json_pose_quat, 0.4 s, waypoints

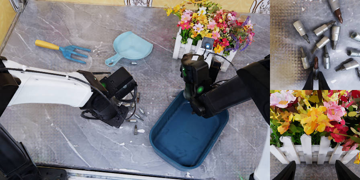R 417 -172 90, 93 -23 -29, -23 -97 2, 67. L 214 97 14, 22 -10 -97, -43 -90 0, 10. Camera -118 -4 726, 52 5 -85, 9 -100 -1
{"right": {"position": [0.417, -0.172, 0.090], "rotation": [0.080, 0.797, -0.087, 0.592], "gripper": 0.067}, "left": {"position": [0.214, 0.097, 0.014], "rotation": [0.024, 0.969, -0.218, 0.117], "gripper": 0.010}}

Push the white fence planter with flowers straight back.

{"right": {"position": [0.437, -0.176, 0.090], "rotation": [0.080, 0.798, -0.086, 0.591]}, "left": {"position": [0.240, 0.089, 0.063], "rotation": [0.045, 0.964, -0.220, 0.141], "gripper": 0.000}}
